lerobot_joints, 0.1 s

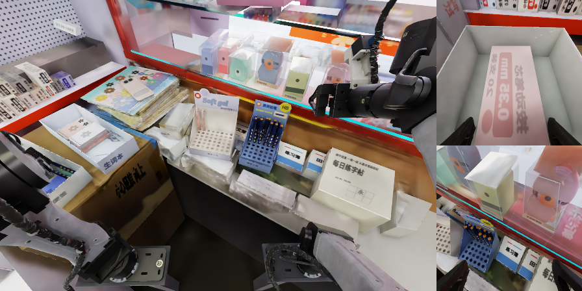R joints -18 53 65 -49 -14 -11, 277 -276 196, 82 0 -58, 0 -100 0, 93. L joints 53 89 35 24 -12 -7, 226 578 -2, 36 79 -49, 91 -41 0, 80. Camera -82 2 454, 65 -2 -76, -2 -100 1
{"right_j1.pos": -17.8, "right_j2.pos": 52.5, "right_j3.pos": 64.9, "right_j4.pos": -48.7, "right_j5.pos": -14.4, "right_j6.pos": -10.8, "right_grip.pos": 100, "left_j1.pos": 52.5, "left_j2.pos": 89.1, "left_j3.pos": 34.9, "left_j4.pos": 23.8, "left_j5.pos": -11.7, "left_j6.pos": -6.9, "left_grip.pos": 86}

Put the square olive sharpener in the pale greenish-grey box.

{"right_j1.pos": -17.8, "right_j2.pos": 52.5, "right_j3.pos": 64.9, "right_j4.pos": -48.7, "right_j5.pos": -14.4, "right_j6.pos": -10.8, "right_grip.pos": 100, "left_j1.pos": 52.4, "left_j2.pos": 81.6, "left_j3.pos": 42.0, "left_j4.pos": 7.9, "left_j5.pos": -11.6, "left_j6.pos": -7.0, "left_grip.pos": 87}
